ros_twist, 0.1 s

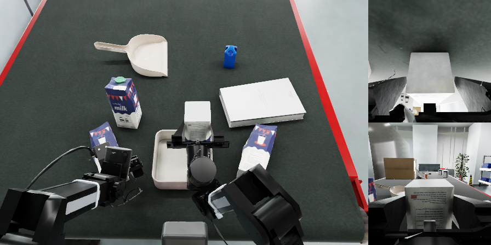R 511 -12 181, 99 -1 16, -1 -100 1, 67. L 411 241 52, 57 27 -77, -43 91 0, 85. Camera -2 -1 853, 60 3 -80, 2 -100 -3

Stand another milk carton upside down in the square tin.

right_twist: {linear: {x: 0.001, y: -0.008, z: -0.030}, angular: {x: 0.00, y: 0.00, z: 0.00}}
right_gripper: {position: 0.060}
left_twist: {linear: {x: 0.022, y: 0.006, z: -0.030}, angular: {x: 0.00, y: 0.00, z: 0.00}}
left_gripper: {position: 0.085}
